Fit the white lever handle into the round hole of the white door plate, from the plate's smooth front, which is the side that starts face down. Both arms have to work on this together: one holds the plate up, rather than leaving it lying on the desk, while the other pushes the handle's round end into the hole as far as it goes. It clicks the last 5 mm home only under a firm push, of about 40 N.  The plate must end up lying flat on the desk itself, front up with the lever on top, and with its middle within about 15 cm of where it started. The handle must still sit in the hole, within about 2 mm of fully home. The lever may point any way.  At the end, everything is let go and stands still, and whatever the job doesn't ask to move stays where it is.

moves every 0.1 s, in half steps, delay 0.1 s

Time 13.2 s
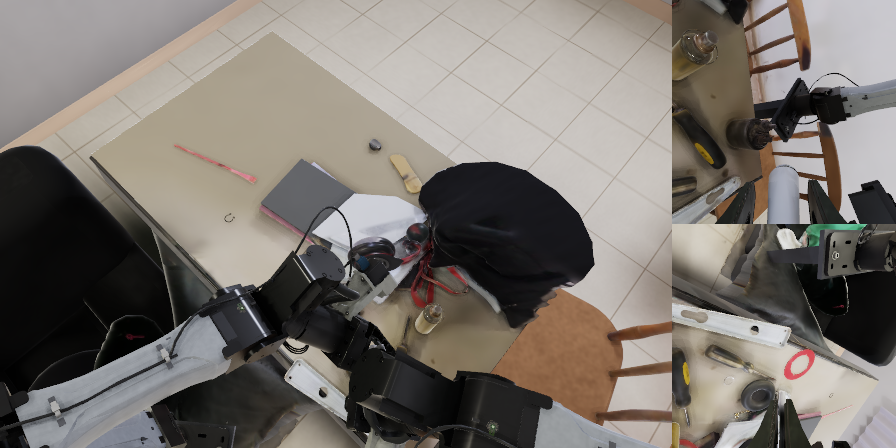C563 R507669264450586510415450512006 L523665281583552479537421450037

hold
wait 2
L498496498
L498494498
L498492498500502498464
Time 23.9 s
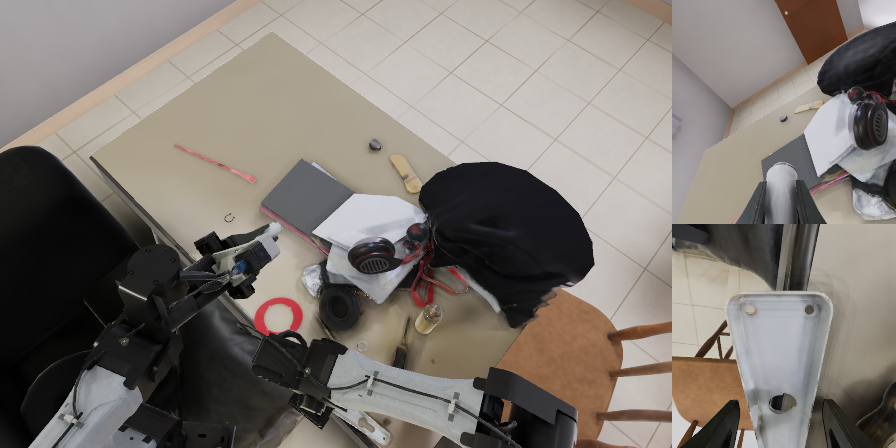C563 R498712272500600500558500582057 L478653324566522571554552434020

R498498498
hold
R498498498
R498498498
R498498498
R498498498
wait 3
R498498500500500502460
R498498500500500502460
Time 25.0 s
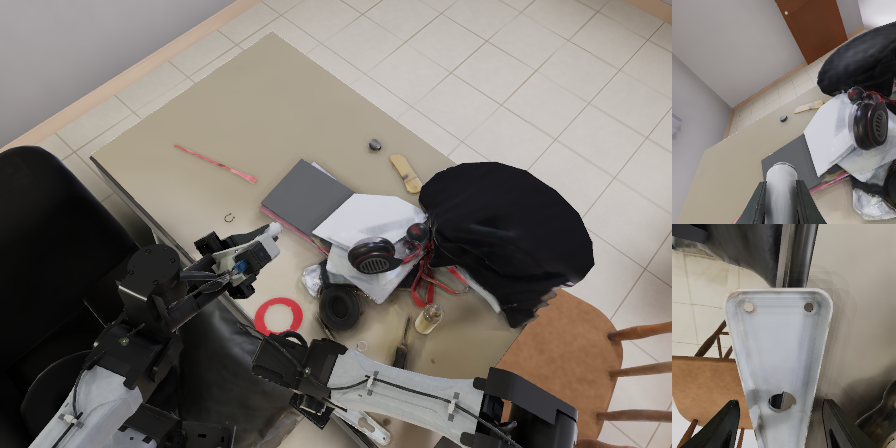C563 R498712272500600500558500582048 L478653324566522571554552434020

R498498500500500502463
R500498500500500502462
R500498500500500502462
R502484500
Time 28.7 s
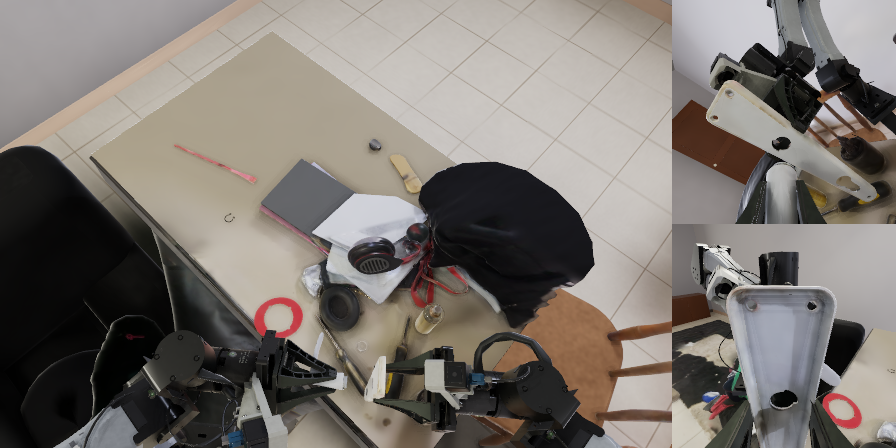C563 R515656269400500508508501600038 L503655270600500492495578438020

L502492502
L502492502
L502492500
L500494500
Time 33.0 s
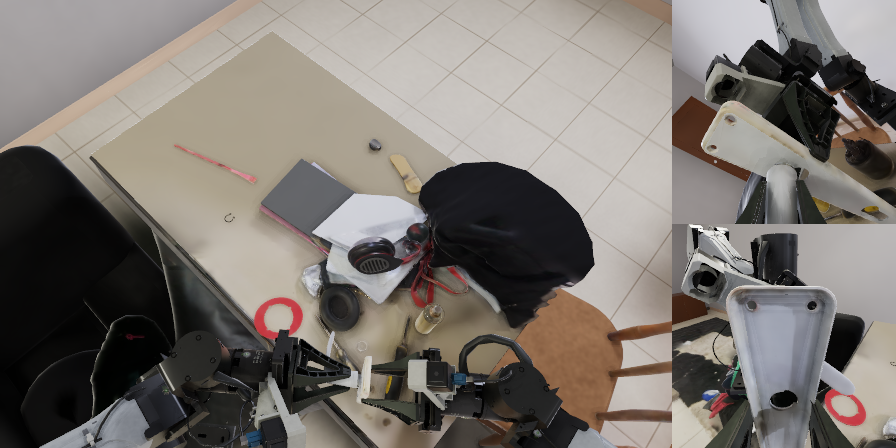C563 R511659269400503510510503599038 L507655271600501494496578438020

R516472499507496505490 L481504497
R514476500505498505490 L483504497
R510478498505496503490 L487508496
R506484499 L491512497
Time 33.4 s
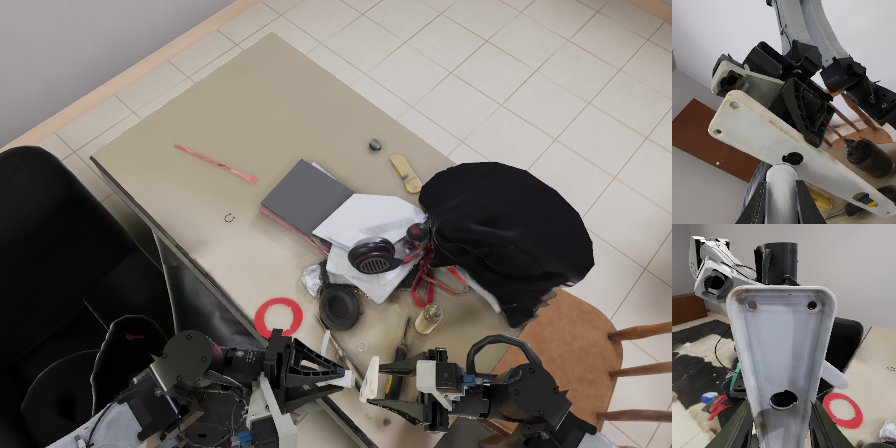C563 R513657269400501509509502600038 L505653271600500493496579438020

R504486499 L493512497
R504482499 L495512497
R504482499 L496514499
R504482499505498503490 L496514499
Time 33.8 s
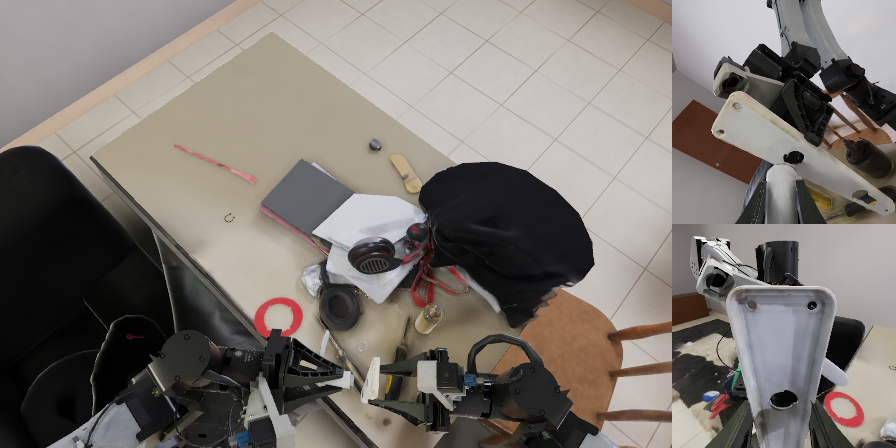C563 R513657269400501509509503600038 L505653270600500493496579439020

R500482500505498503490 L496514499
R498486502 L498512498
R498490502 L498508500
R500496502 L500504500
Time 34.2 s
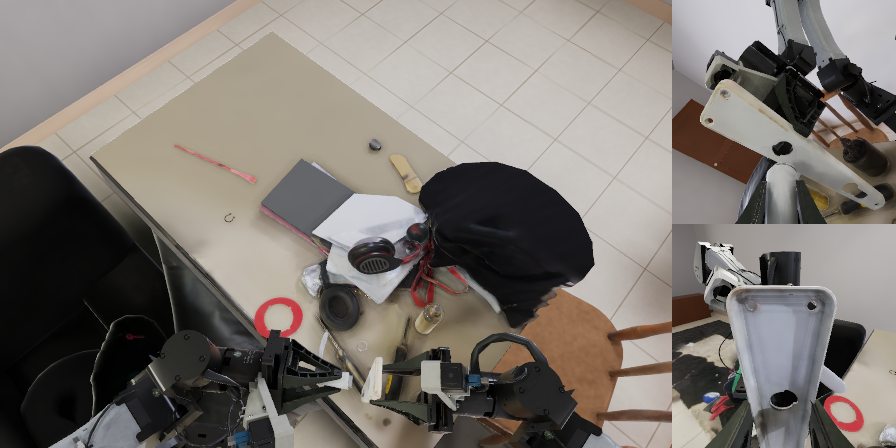C563 R514655269400500508508501600038 L504655270600500492495578438020

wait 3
R496500501 L504500499
R494502501 L506500499
R492502501 L508500499
R490504502 L510500500
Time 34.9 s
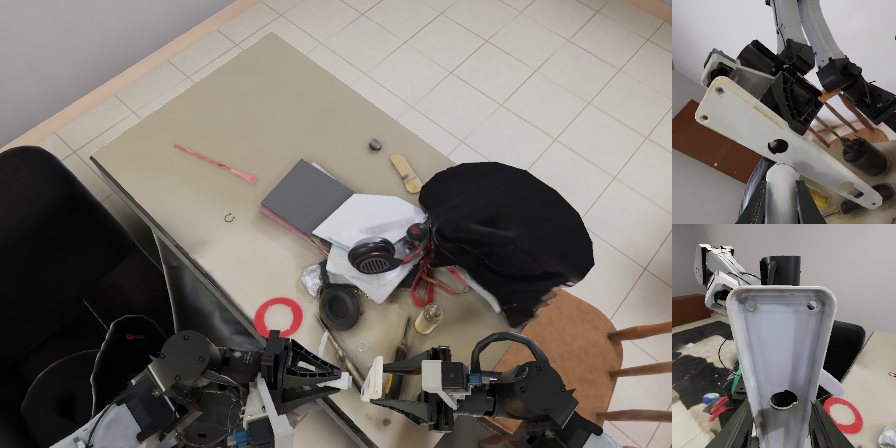C563 R513655269400500507507501600038 L504655270600500492495579438020

R488502502 L512498498
R488500502 L512498500
R490500500 L511496502
R492500499 L507494503
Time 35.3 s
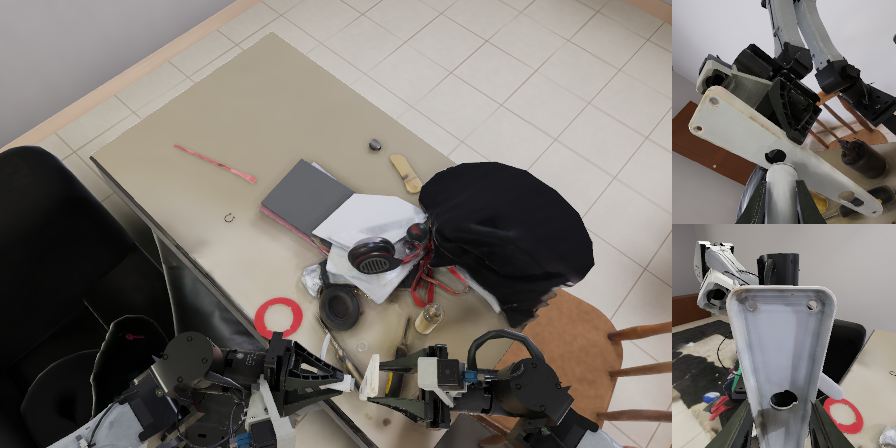C563 R513655270400500507507502600038 L505655269600500491495579438020

R494500499 L507494503
R494500499 L506494501
R494500499 L504494501
R496502501 L504494501
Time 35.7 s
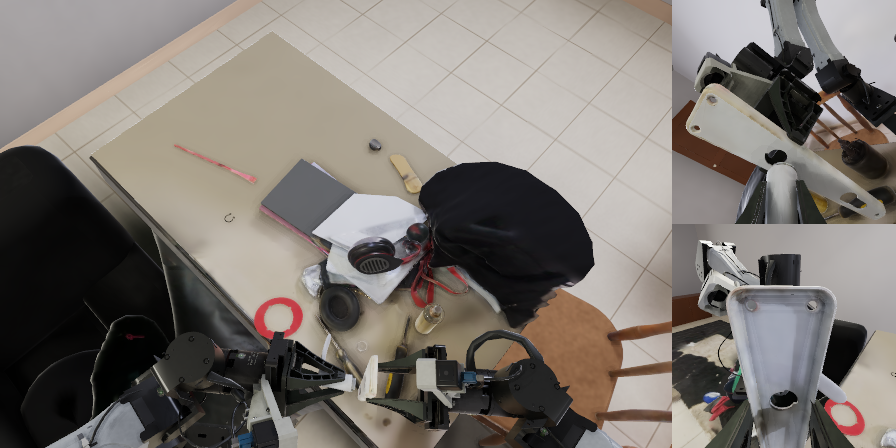C563 R512655269400500507507501600038 L506655270600500492495578438020

R498502502 L502492502
L502492502
L502492502
L502492500
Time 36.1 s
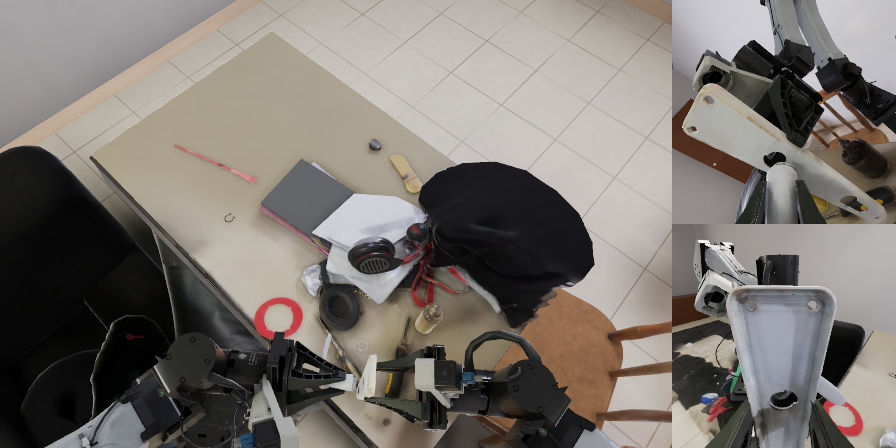C563 R512655270400500508508501600038 L506655270600500493495578438020

L500490500
L500490500
L500492500
hold
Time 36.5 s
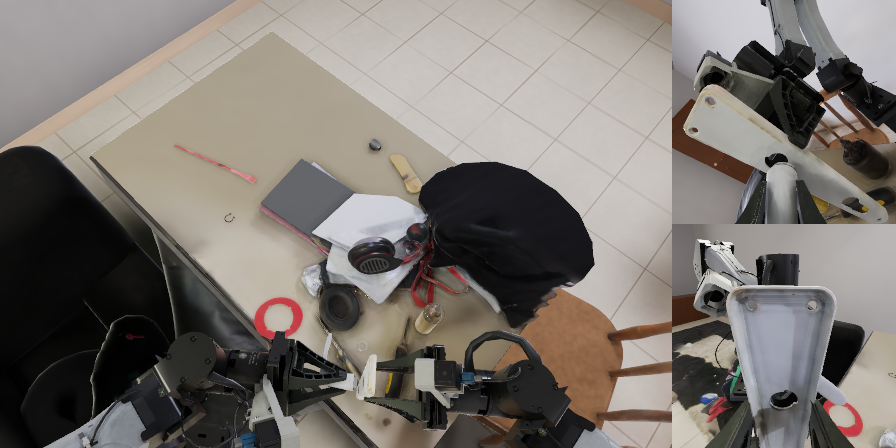C563 R512655270400500508508501600038 L506655270600500493495578438020

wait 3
R498500498 L502502502
R494500499 L506504501
R492500499 L508502501
R492498501 L508500499
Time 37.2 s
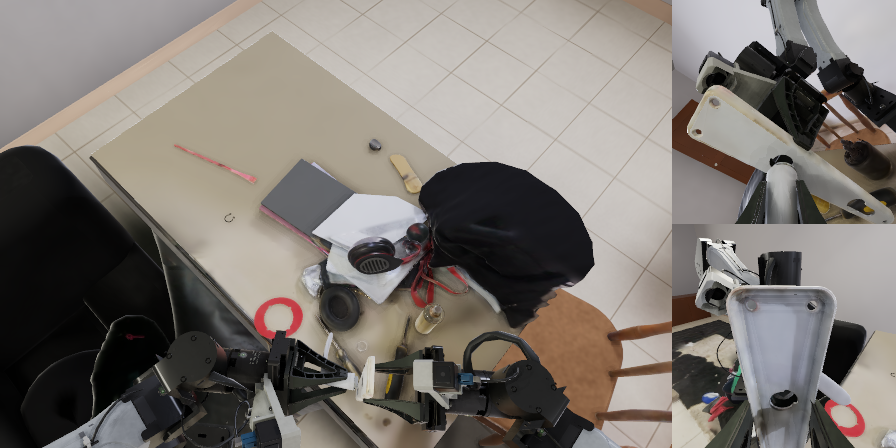C563 R511655269400500507507501600038 L507655270600500492495578438020

R492494503 L508498501
R490492504 L508496501
R488494502 L510496498
R486494500 L512496496
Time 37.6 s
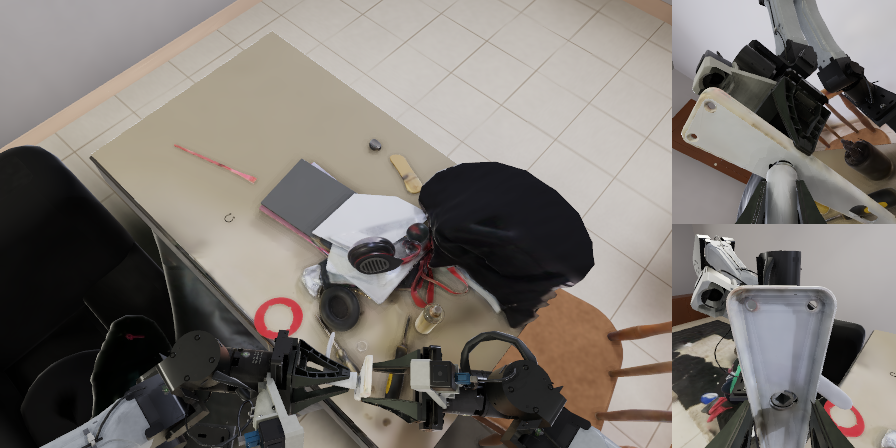C563 R511656270400500508508501600038 L507655270600500493495578438020

R486494498 L513496496
R486492500 L514494498
R488492500 L513496496
R488492498 L512498496
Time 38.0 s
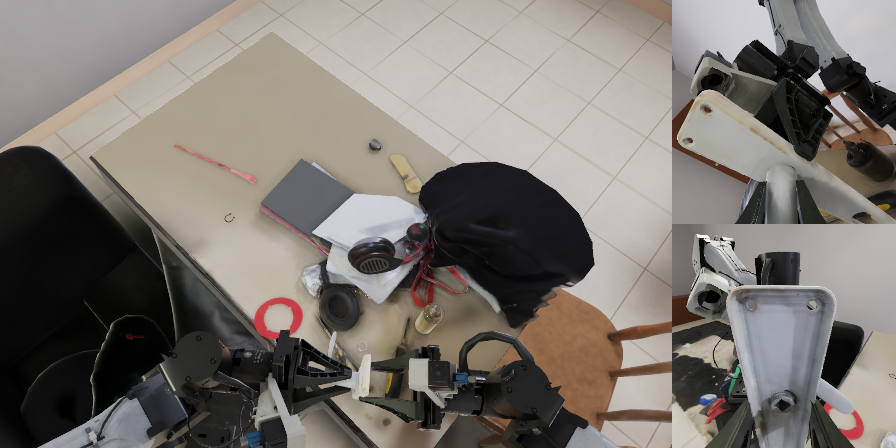C563 R510655270400499509509501600038 L508655270600500493496579438020

R488492498 L512498496
R488492498 L513498494
R487492496 L513500494
R487492496 L513500494
R487492496 L511500494
R487494496 L511500494
R487494496 L513500494
R487494496 L513500494
R487494494 L513500494
R487494494 L511500494
R487494494 L511500492
R493494495 L507500493
R499494494 L501500494
R499494494500496500524 L501500494
R497498494498496498524 L501500494
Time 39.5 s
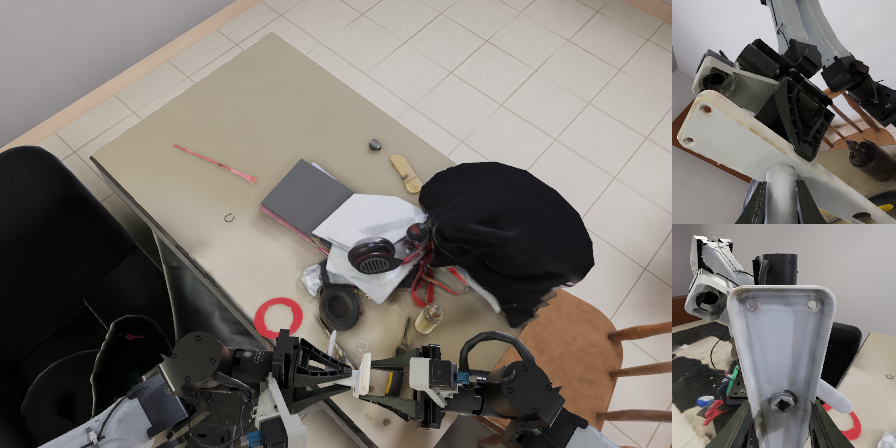C563 R510655270400499510510500600039 L508654271600499494497579439020

R497498494500498500521 L501500496
R497502494 L501498496
R499504496 L501496496
R500504500 L499496496
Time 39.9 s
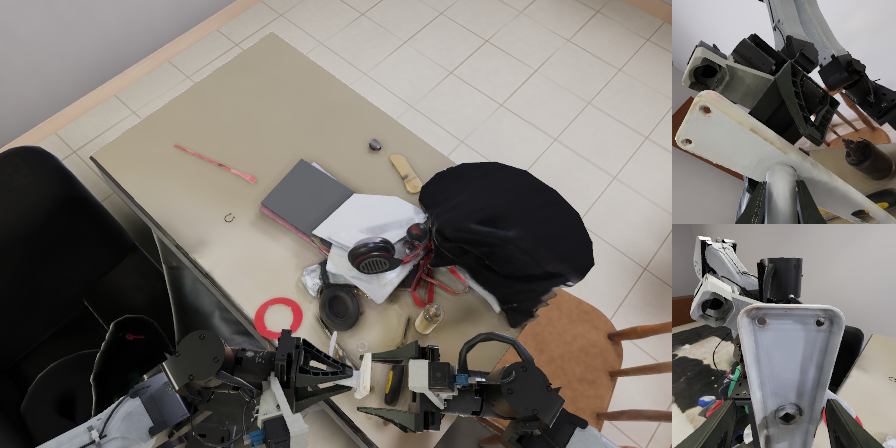C563 R510654270400499509509500600062 L508655271600501494495578438020

R510502500
R518502499
R544494499500500498500
R567490501500504498500
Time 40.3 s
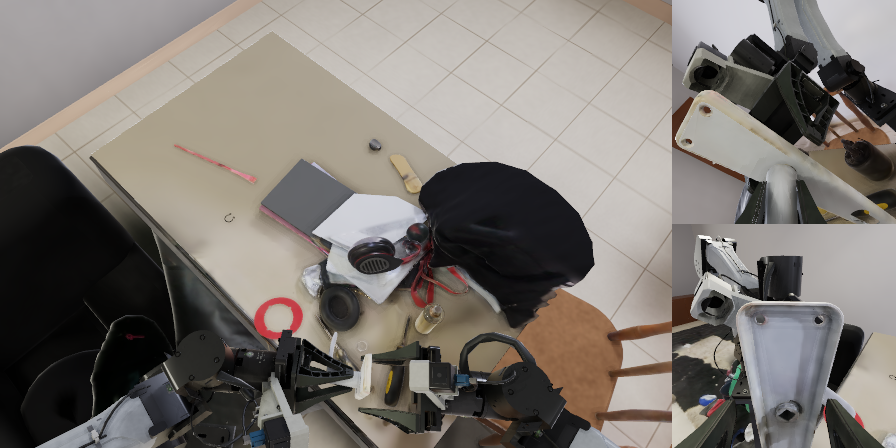C563 R511654270400500509509501600062 L508655271600501493495578438020

R576478520500514498500 L500500498502502502490
R575470534499522496500 L501500496503504504490
R564464556499532492500 L503504493504510510490
R555442566503538495500 L505506491507514515490
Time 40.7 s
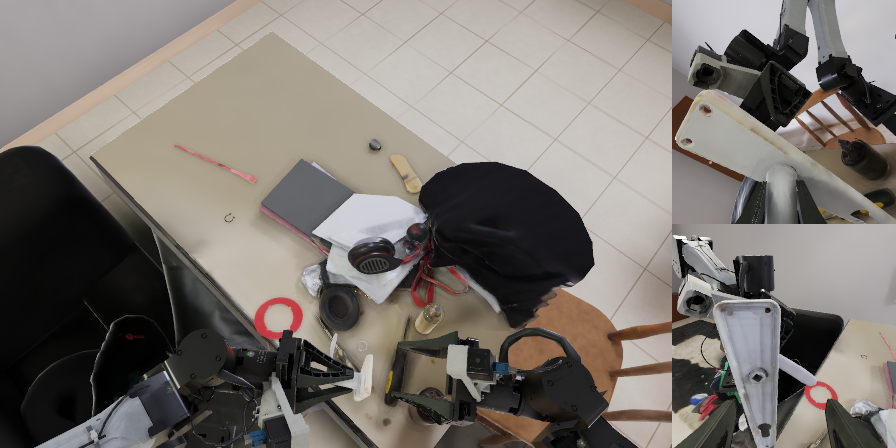C563 R523652275402505521522504598062 L508656270600503492492577436020

R550438573505542495500 L506512487512522524490
R550444581503548493500 L508516487515528530490
R548452581503548491500 L510518484522534533490
R546456580503546491500 L512518484528538532490
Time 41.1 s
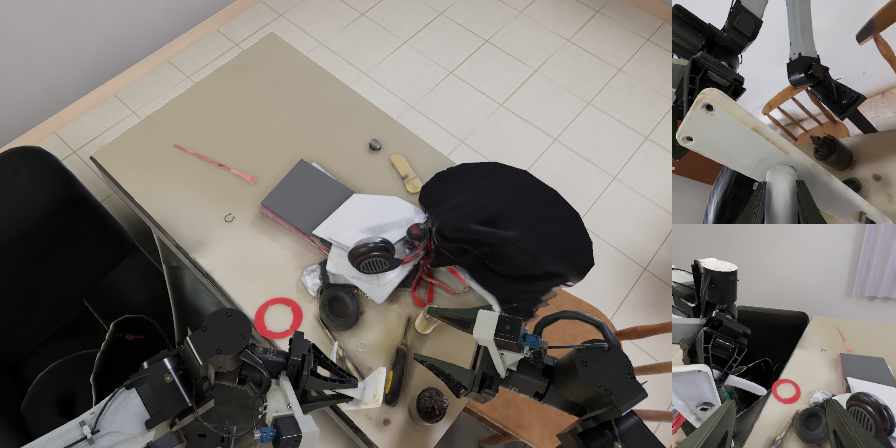C563 R530643285409508540541503591062 L509659267595522480470571436020

R540470570501540492500 L513520482533542529490
R536478561499536494500 L517524481535544527490
R529484544499528496500 L519532479537546528490
R524488535499522496500 L521540482537544530490
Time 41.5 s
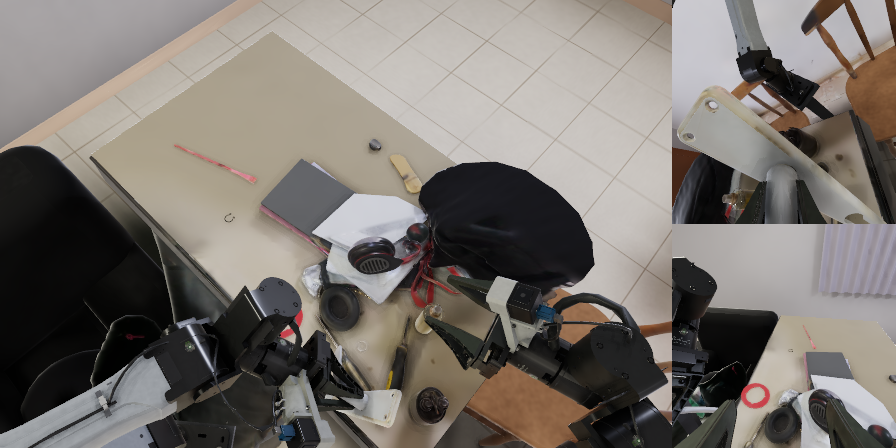C563 R535637294418511556556501583062 L511663264581546465442563449020

R518494523500516498500 L522550488542538532490
R515498518500510498500 L521558492542536534490
R512500512500508498500 L519568495540530536490
R512500510500506498500 L518576497541528540490
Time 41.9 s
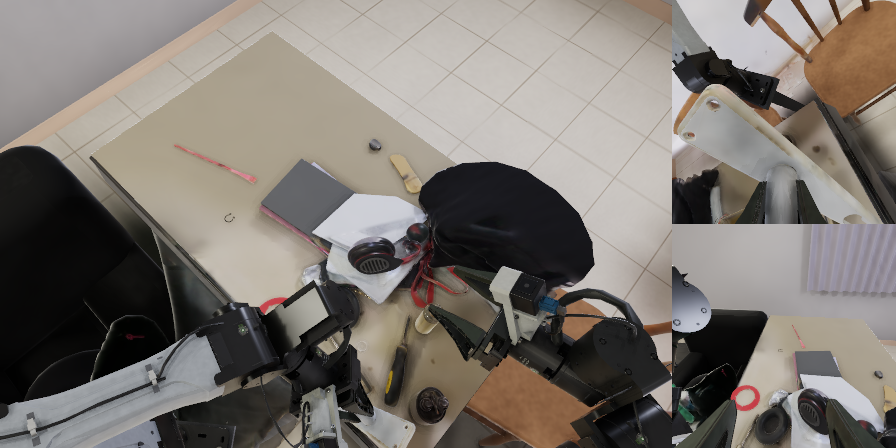C563 R536636297421512560561500580062 L514669260561568459421554472020

R510498509 L516586499541522542490
R510498509 L514590502542518544490
R507498507 L513592506540512544490
R505500505 L510592509540508544490
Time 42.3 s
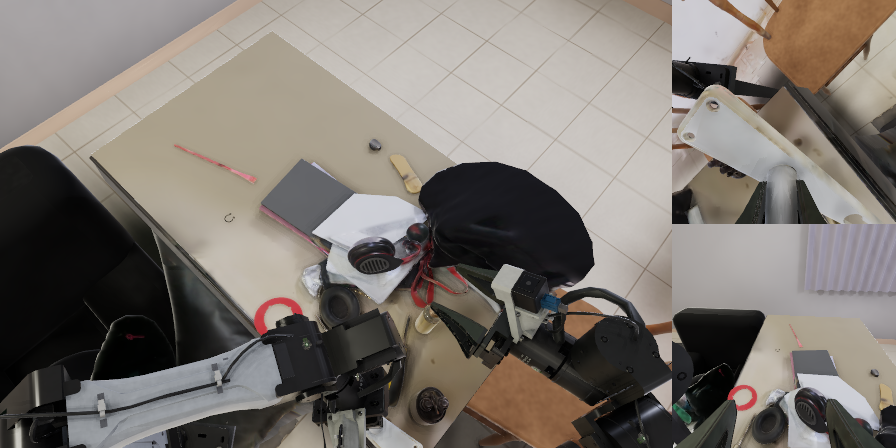C563 R537636297422512561562500579062 L518680258539586467408539492020

L506584511535502539490
L502576512532500535490
L500564512525496530490
L498556512523496527490
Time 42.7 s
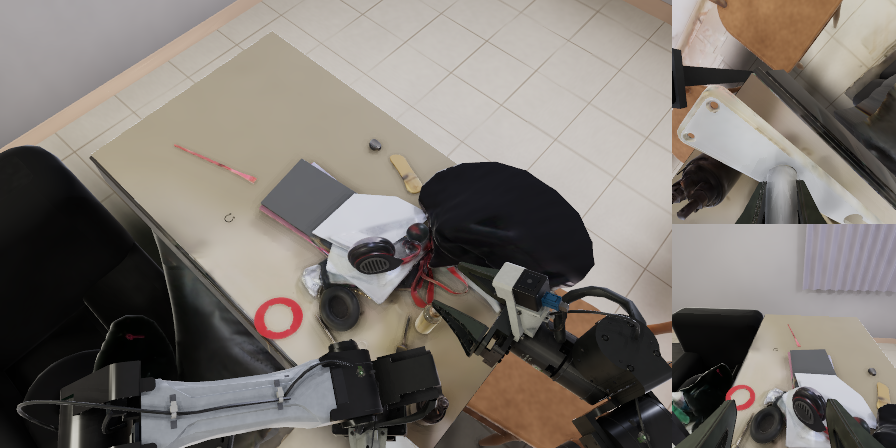C563 R537636298422513562562500578062 L520691257522596481403522501020

L496544511516496522490
L491534510513498516490
L491526508508498513490
L489522506504498512490
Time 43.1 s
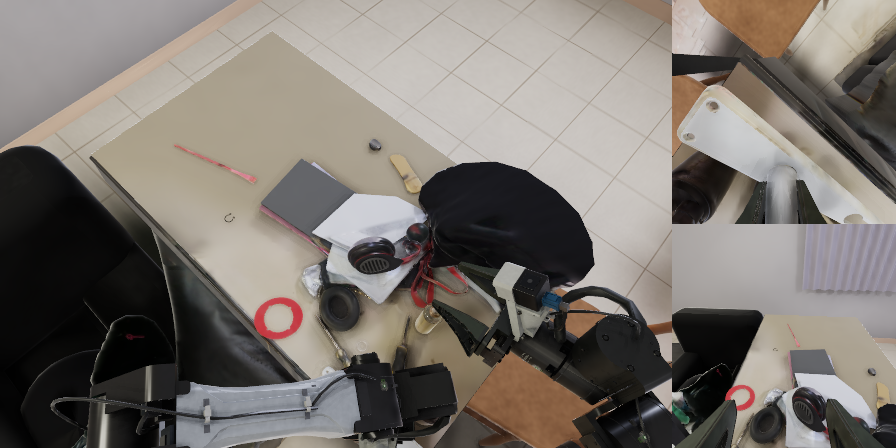C563 R537636298423513562562500578062 L521696258515598489401516502020

L490522504502500510490
L488522502502500510490
L488520502502500510490
L488520502502500510490
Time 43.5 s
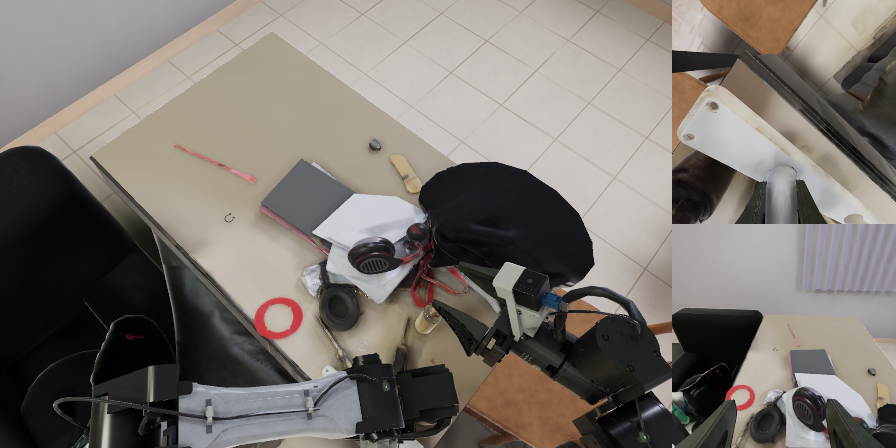C563 R537636298423513562562500578062 L521696259515598490401515502020

L490516500501500508490
L494510499
L496506499
L496504499
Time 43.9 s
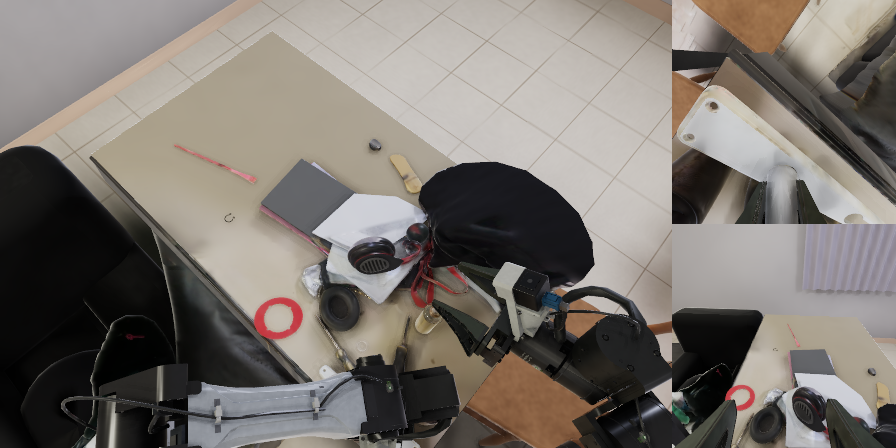C563 R537636298423513562562500578062 L521698259512599491401512502020

L496504499
L496502501
L498502500
L498502500
L498502500
hold
L500518500505490505490
L500534498512482512490
L500532498512484512490
L502528502512488510490
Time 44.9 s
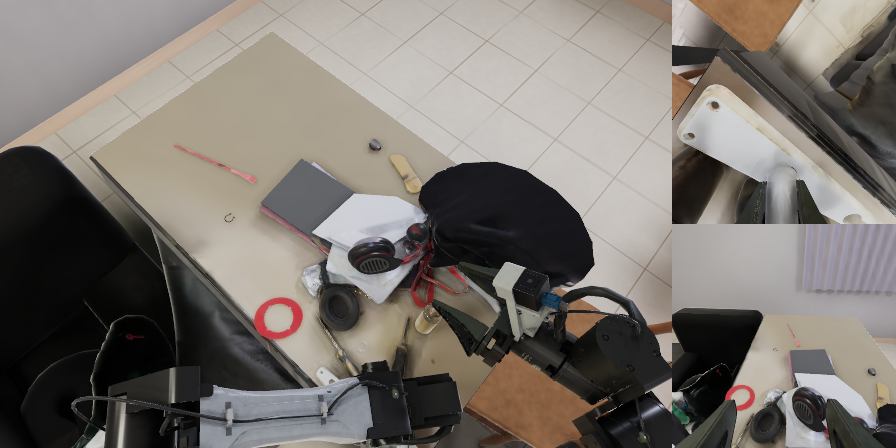C563 R537636298423513562562500578062 L520701258507600494400506499020

L505520507511492506490
L507520507509494507490
L509512505509498503490
L513506506508498501490
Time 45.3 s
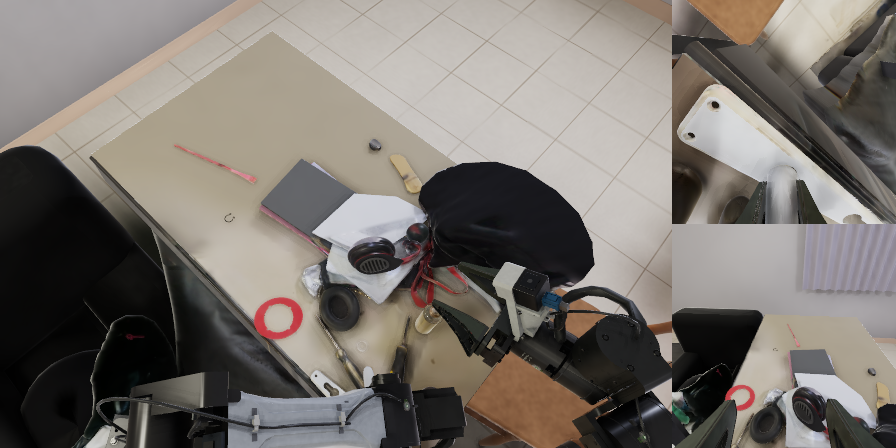C563 R537636298423513562562500578062 L519706258500600498400500495020

L513506504508498501490
L515508504507498503490
L511512504
L511514504
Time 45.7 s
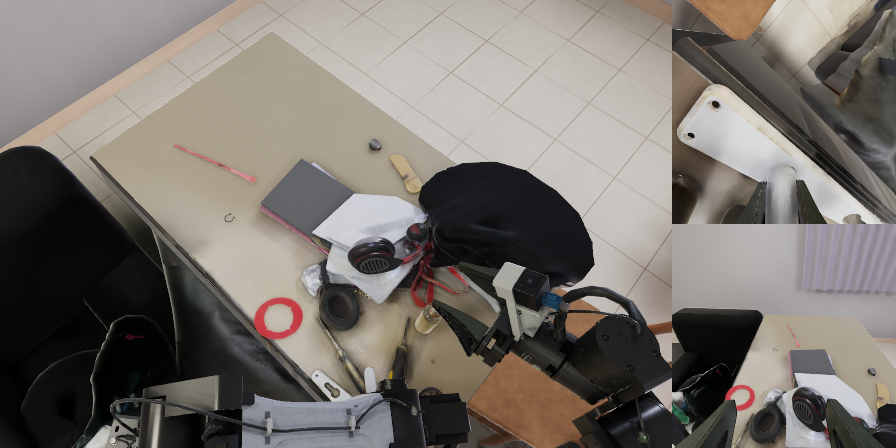C563 R537636298423513562562500578062 L520708258498600501400498495020

L505514503
L503512504
L503512504
L503512504
L503512504
L503512504
L503512504
L502512502
L502512502
L500512500
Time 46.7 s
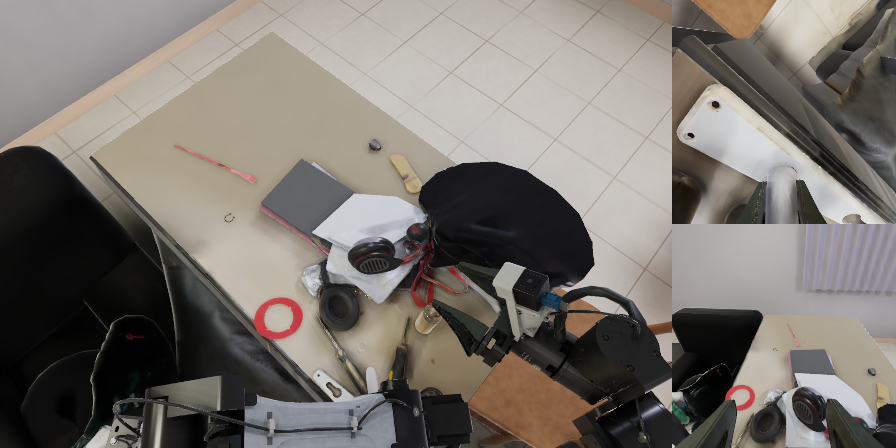C563 R537636298423513562562500578062 L520708258498600502400498494020

L500512502
L500512500
L498512500
L500512500
L498506502500500502535
L498500502500500502535
L498488500500500500526
L502466500501500494500
L506442499500500488500
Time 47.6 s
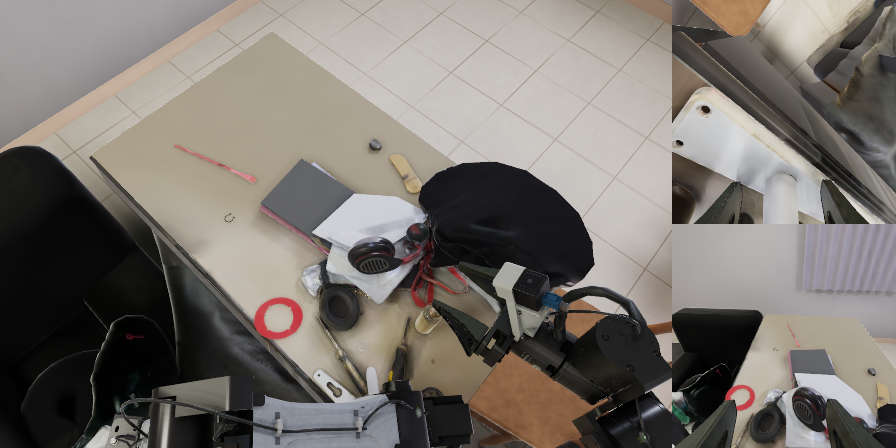C563 R537636298423513562562500578062 L520710258496600503400496494054

L506420499501500484500
L510384500502500473500
L516356499502502463500
L495350497501502457500
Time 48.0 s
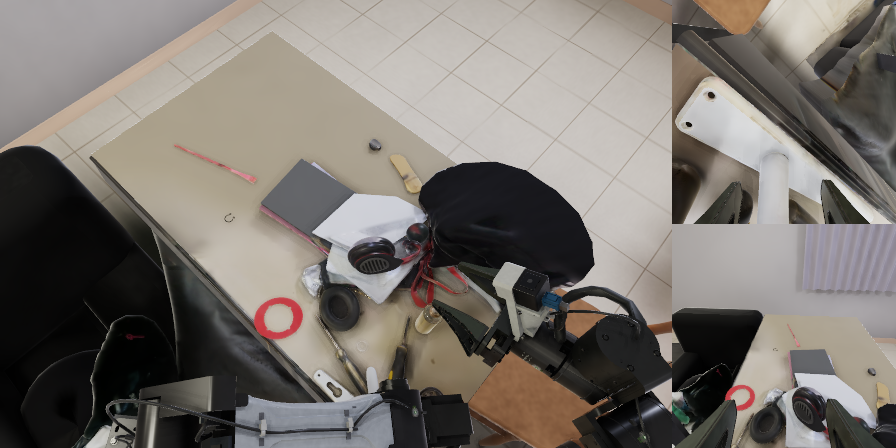C563 R537636298423513562562500578062 L519703259499600504400499494054

L469360495503502455500
L434382491501502457500
L409406489502502463500
L413426490501502467500
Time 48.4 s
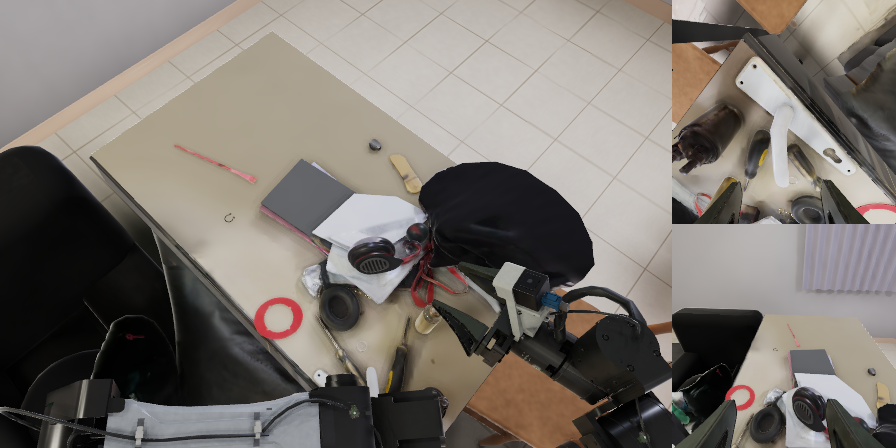C563 R537636298423513562562500578062 L514683258521598506402521494054

L421436491501502469500
L436450492502500475500
L444460493501500480500
L456472493500500486500
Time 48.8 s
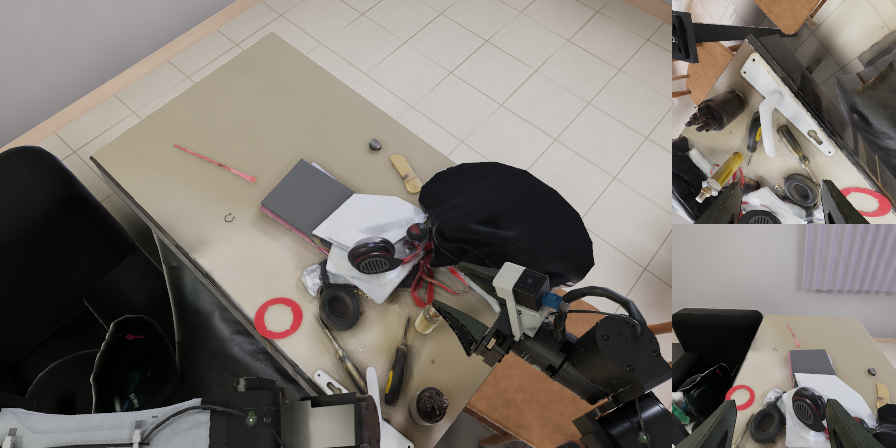C563 R537636298423513562562500578062 L504674257536593507407536495054

L463482496498500490500
L471490497
L477494496
L481496497
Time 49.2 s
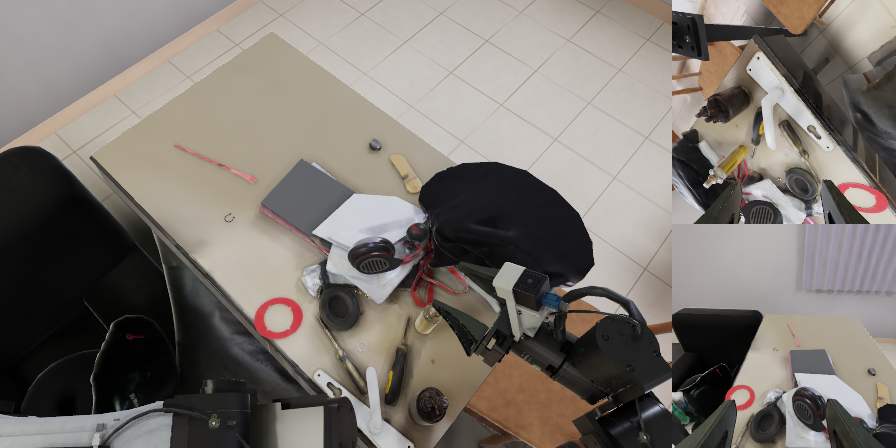C563 R537636298423513562562500578062 L501671257541591507409541495054

L481496497
L481496497
L481496497
L485494496
L491496497
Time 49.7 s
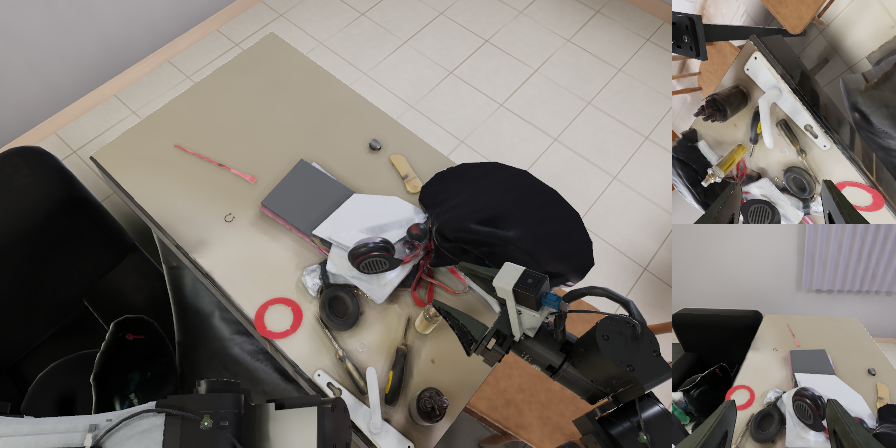C563 R537636298423513562562500578062 L499671257541591507409541495054

L495500497
L499502496
L499502496
hold
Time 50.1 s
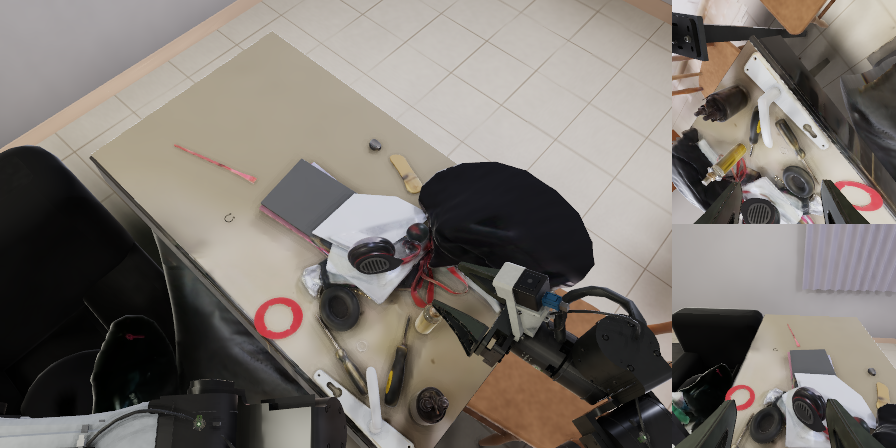C563 R537636298423513562562500578062 L498670257541591507409542495054

hold
hold
hold
hold
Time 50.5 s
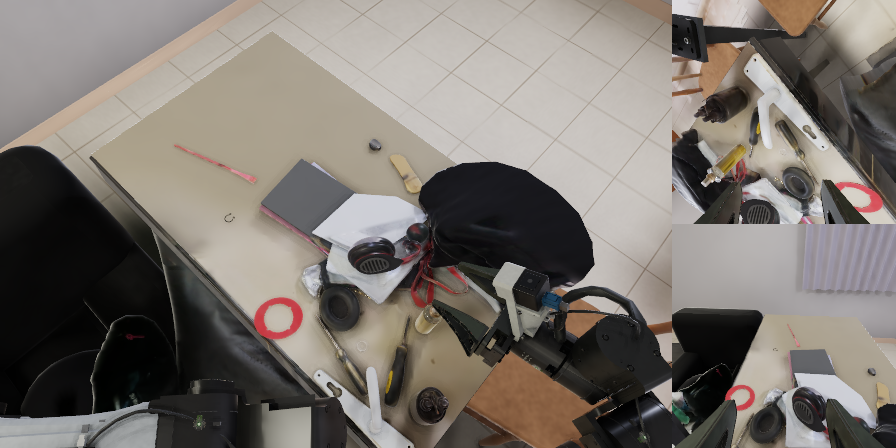C563 R537636298423513562562500578062 L498670256541591506409542495054

hold
hold
hold
hold
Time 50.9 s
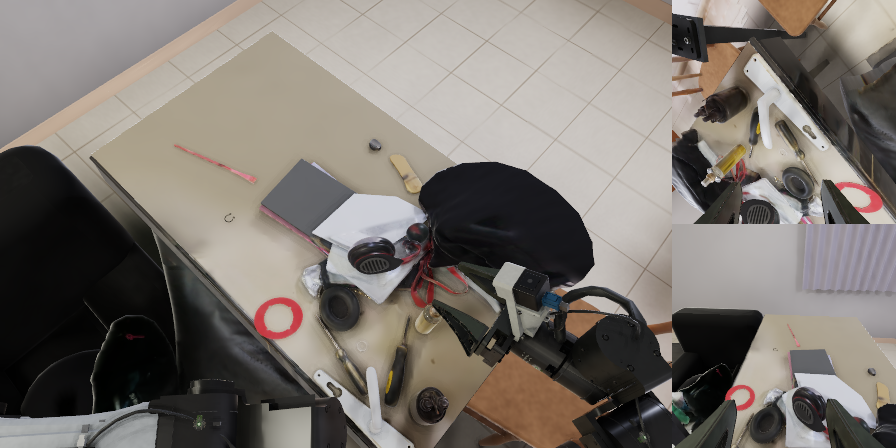C563 R537636298423513562562500578062 L498670256541591506409542495054

hold
hold
hold
hold
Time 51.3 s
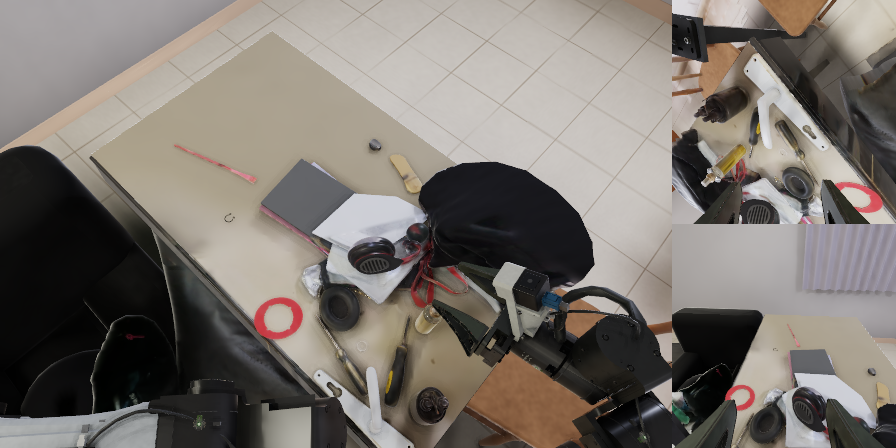C563 R537636298423513562562500578062 L498670256541591506409542495054

hold
hold
hold
hold
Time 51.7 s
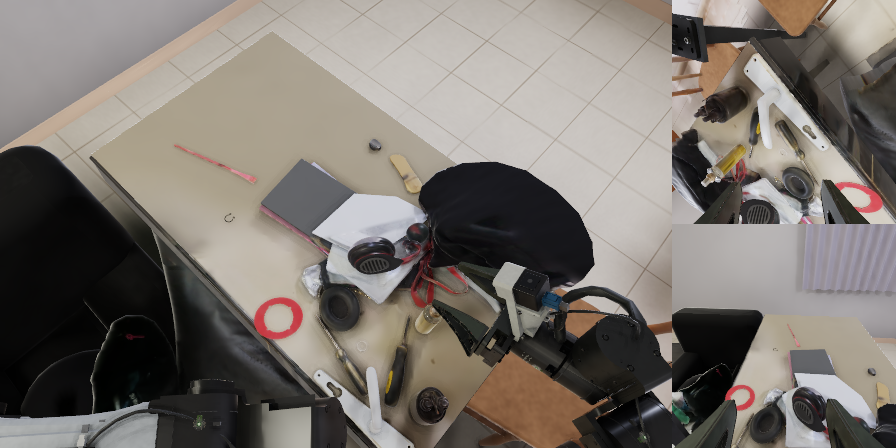C563 R537636298423513562562500578062 L498670256541591506409542495054

done
